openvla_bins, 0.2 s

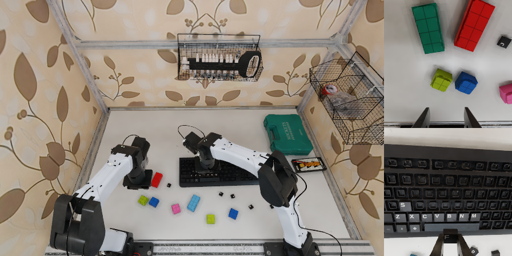R 69 184 922, 8 49 87, 99 -10 -3, 14. L -200 239 840, 1 64 77, 100 -1 -1, 36. Camera 905, -1 -63 -78

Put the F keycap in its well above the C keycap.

121 127 133 131 129 128 0 128 128 128 128 128 128 97
